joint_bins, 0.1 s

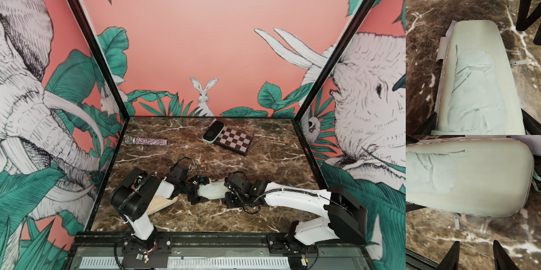R joints 58 82 46 -33 1 49, 160 -50 50, 18 28 -94, 17 -95 -25, 39. L joints -27 97 27 19 43 42, 222 58 14, 8 -82 -56, -99 -10 1, 80. Camera -129 87 894, 63 -2 -78, 0 -100 2

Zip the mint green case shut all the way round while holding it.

128 129 129 127 128 129 105 128 128 128 128 128 128 108
